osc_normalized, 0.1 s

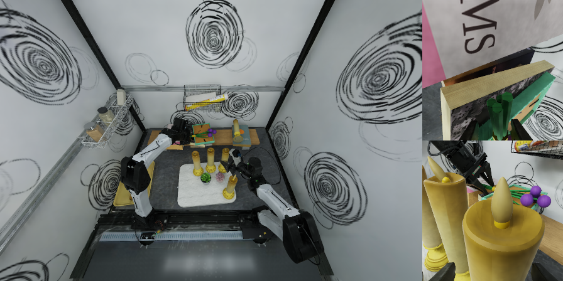R 296 -128 230, 65 75 -13, 76 -65 2, 74. L 475 103 204, 59 -25 -76, 80 11 59, 32. Camera -110 -40 885, 63 -1 -78, -1 -100 0

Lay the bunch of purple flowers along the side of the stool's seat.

[-0.002, 0.001, 0.000, 0.000, 0.000, 0.000, -0.64, 0.000, 0.003, 0.003, 0.000, 0.000, 0.000, 0.38]
